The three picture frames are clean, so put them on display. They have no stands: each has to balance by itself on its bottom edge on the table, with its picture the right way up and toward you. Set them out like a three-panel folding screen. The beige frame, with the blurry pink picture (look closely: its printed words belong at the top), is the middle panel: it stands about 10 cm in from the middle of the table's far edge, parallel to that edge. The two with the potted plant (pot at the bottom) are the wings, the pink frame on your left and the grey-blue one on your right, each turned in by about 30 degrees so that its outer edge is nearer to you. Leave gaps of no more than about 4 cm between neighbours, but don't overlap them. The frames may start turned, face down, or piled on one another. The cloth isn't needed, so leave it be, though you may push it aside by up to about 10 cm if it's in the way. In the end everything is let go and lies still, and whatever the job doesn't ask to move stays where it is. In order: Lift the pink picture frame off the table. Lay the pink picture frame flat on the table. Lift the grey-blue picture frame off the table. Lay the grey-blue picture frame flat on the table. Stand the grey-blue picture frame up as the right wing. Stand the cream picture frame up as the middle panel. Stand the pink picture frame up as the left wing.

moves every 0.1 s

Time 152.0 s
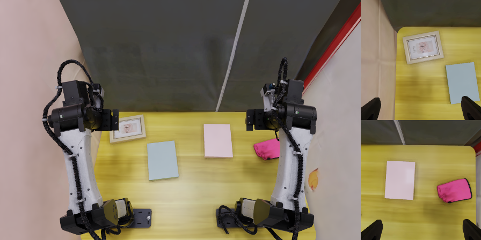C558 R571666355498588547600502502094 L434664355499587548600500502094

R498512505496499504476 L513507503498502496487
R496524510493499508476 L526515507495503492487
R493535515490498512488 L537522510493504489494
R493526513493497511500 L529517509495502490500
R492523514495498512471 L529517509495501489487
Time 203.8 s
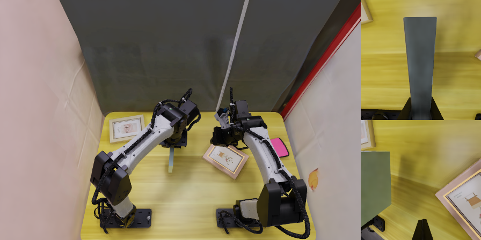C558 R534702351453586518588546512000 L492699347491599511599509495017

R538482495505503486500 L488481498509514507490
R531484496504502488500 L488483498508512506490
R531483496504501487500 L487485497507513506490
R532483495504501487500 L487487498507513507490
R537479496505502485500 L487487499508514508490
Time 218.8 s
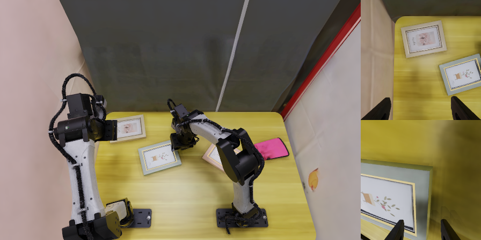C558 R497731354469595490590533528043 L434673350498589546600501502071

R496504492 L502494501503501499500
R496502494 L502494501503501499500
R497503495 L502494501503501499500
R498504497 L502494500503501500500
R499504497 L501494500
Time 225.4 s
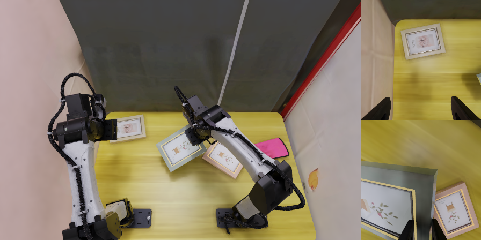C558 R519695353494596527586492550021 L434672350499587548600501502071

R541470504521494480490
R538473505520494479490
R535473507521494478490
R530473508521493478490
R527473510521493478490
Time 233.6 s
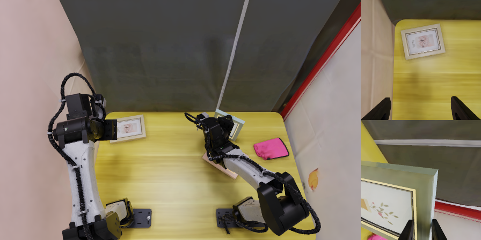C558 R553697377545533583517406529028 L434672350499587549600499504070

R500500500500500500517 L498520513497479489494
R500500500500500500505 L497526515496475487494
R500501500500500500507 L497529515496474487493
R500501500500500500505 L497528515497472488500
R496498493 L497527515497472488495
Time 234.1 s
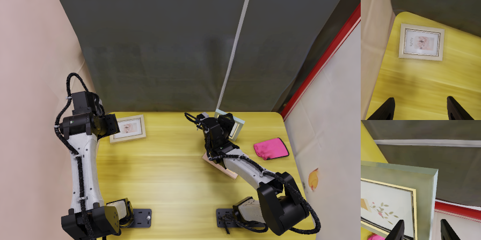C558 R553697377545533583517406529042 L434680355500589545594484531061

R492495486 L497527516497471488500
R487488474 L497527515497472489495
R484481465 L497527513497473489500
R489479468 L497522510498478492500
R495480472500503506500 L497523510498477492500
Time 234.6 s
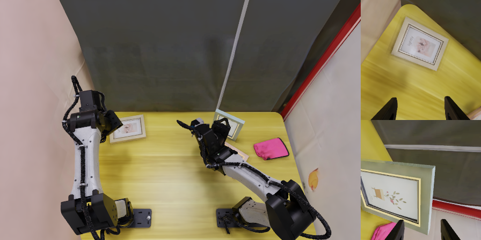C558 R547694369542534584517406530042 L434687360501590543578473556055

R499482474500504512500 L498526511497476491500
R503487476499504519500 L499530511496473490493
R507492479498504523500 L499532511496472489493
R511501481495505525500 L499532510496471489493
R514508482493506526500 L498532509497471489500
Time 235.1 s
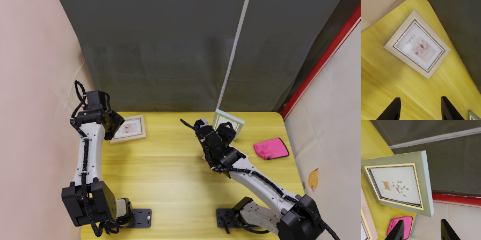C558 R548691362539542582535411529042 L436695364502592540558466574047

R517511482491509526500 L498532509497470490500
R517513482490510526500 L498533508496470490500
R516513481490511526500 L499533508496471490500
R516514479489511526500 L498533506496471490500
R515514477489512525500 L498534504496471490500
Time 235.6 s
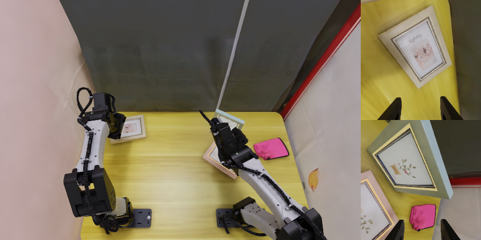C558 R559698357537563569566430529042 L437706369503593538522463590046

R513513477489512525500 L498535503495471490500
R510513476489513524500 L498537502495471490500
R508512476489513524500 L498538501495471490500
R504510477490512523500 L498544498496477492500
R502507478491511521500 L499549497496483495500
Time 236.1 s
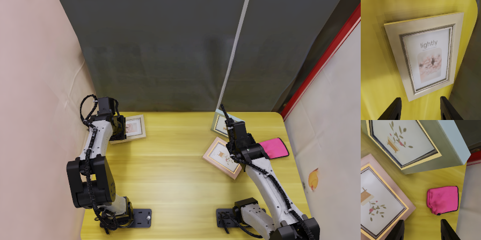C558 R566704350531579553585452521042 L437719370503594535489465593046

R499505481493509519500 L499548496497489497500
R499505480492511520500 L499533498498493499500
R499505479492512521500 L498517499499495500500
R499506479491514522500 L498508499500497500500
R497507479491514523500 L499508495498497500500
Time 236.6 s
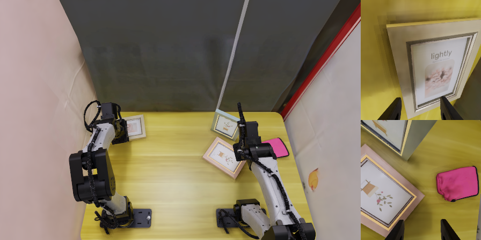C558 R570708345523588541596472507042 L437727372503593536483465592046

R494508480491515524500 L499509492497498500500
R492509481490515525500 L500510491496498500500
R490509482490515525500 L500510491496498500500
R489508483491515525500 L500510490496498500500
R488507485492515525500 L500510490496498500500
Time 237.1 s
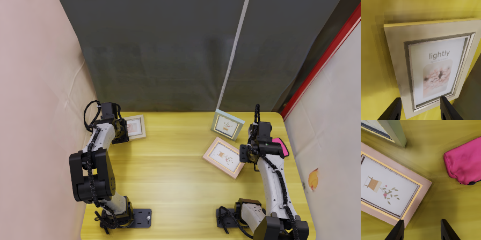C558 R572713340508595530599496486042 L437727372503593536482465592046

R487507486492516525500 L500510490496498500500
R486508487492516526500 L500510490496499501500
R485508488492516526500 L500510490496499501500
R485508488492516526500 L500510490496499501500
R484509489492517526500 L500510489496498500500
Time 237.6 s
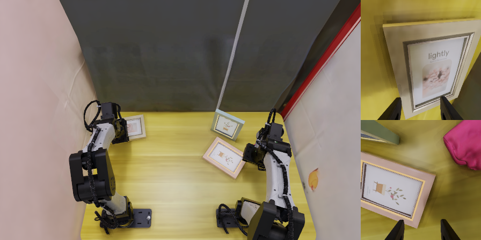C558 R573716339491596526592518464042 L437727372503593537482464592046

R483512488492516526500 L500510489496498500500
R483515488492516526500 L500509490496499501500
R482520488493512522500 L499507492496499501500
R483519491495507517500 L499507493497499501500
R484516495498503512500 L499506493497499501500
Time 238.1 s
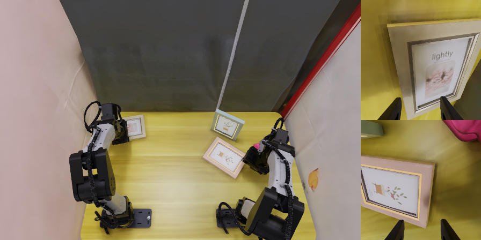C558 R571723336477595521579531448042 L437727371503593536482465592046

R488512498499502509500 L499507493497499501500
R490510499500502508500 L499507492497499501500
R490509498499502508500 L499507492497499501500
R490510498499502508500 L499507493497499501500
R490510497499502508500 L499507493497499501500
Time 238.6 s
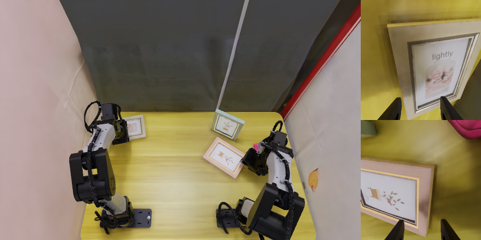C558 R571727336475594522578533446042 L437727371503593536482465592046

R490509497499501508500 L499507493497499501500
R490505497499501507500 L499507493497499501500
R490502497499501507500 L499506492497499501500
R489501496499500507500 L499506493497499501500
R489501495498500507500 L499504495
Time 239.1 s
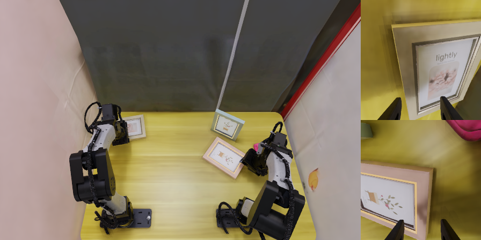C558 R571729337474594523577534446042 L437728371503594535482466592046

R489501495498500507500 L499503496
R489501495498500507500 L499503496
R489501495498500507500 L499503496
R489501495498500507500 L499503496
R489501495498500507500 L499503496
R490501495498500506500 L499503496
R493500495498500504500 L499502497
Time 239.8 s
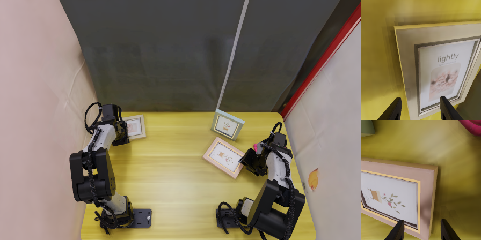C558 R569729337471593523576537446042 L437729370502594534481467592046

R495500496 L500501498
R496500496
R497500496
R497500495
R497500496
R497500495
R497500495
R497500495
R497500495
R497500495
R497500495
R497500496
R498500496
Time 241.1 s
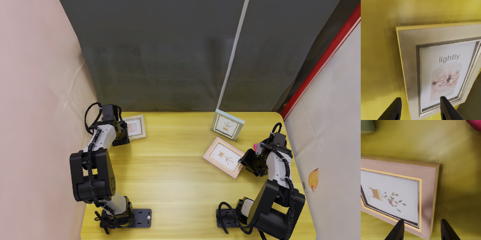C558 R569729336470593522575537446042 L437729370502594534481467593046

R498500497
R498500498
R499500498
hold
L500502499
L499505498
L499506497
L500509496
L499510498
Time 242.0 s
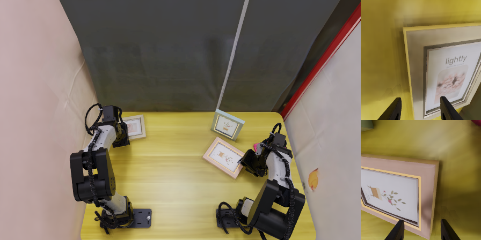C558 R568729336469593521575537445042 L437730368502595532481469593046

L499508500
L499508502
L498508504
L498507504
L498508504
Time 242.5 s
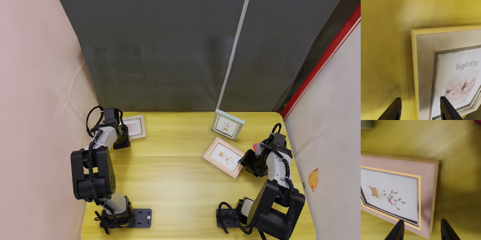C558 R568729336469593521575537445042 L437734367503595531481470594046

L498508504
L498507504
L498508504
L498508505
L499509504
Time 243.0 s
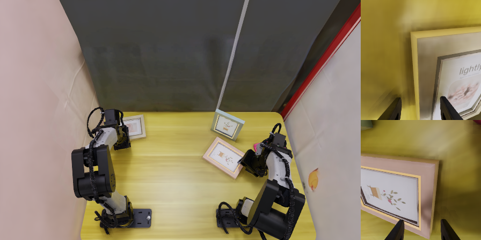C558 R568729336469593521575537445042 L437736368502595532481469593046

L499511502
L500500500500500500500
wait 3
L500503500
L500506500
L500507500
L500507500500500500460
L500507500500500500460
L501509494497500500473
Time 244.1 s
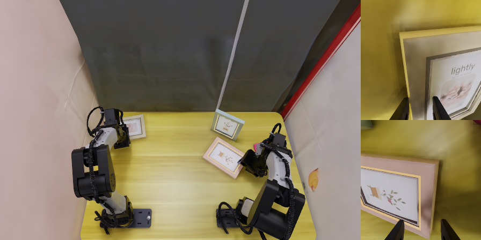C558 R568729336469593521575537445042 L437735370502594535481466592028

L501509493497500500473
L501509493497500500473
L501509493497500500490
L501509493497500500490
L501510493497500500490
L501509493497500500490
L501509493497500500490
L501509493497500500490
L501509493497500500490
L501509493497500500490
L500503497499500500490
L500497501501500500490
L500495502
L500493502
L499478503
L499463504
L500448506505502502490
L501438507509503504490
L504439507514507509490
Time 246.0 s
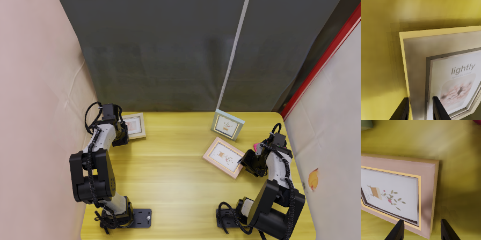C558 R568729336469593521575537445042 L437728369502595532481469593028

L505445507517511512490
L507455506518514515490
L506461505519515517490
L506467504519516518490
L506466508522516519490
